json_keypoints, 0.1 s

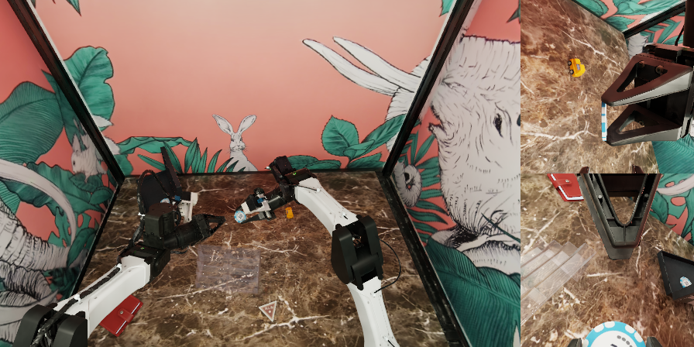R 401 37 187, -20 88 -43, 81 39 43, 39. L 366 101 210, 55 -76 -33, -21 -52 83, 23. Camera -91 -18 893, 69 0 -73, -2 -100 -2
{"right": {"points": [425.3, -68.5, 238.7, 377.5, 25.7, 174.7, 425.1, 48.7, 199.8]}, "left": {"points": [299.4, 192.4, 250.3, 361.5, 89.8, 228.2, 370.5, 112.2, 192.1]}}

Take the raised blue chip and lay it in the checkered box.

{"right": {"points": [425.4, -68.8, 241.1, 380.6, 26.6, 177.7, 423.7, 47.5, 201.1]}, "left": {"points": [312.7, 173.8, 240.9, 374.7, 71.0, 219.0, 383.7, 93.6, 182.5]}}
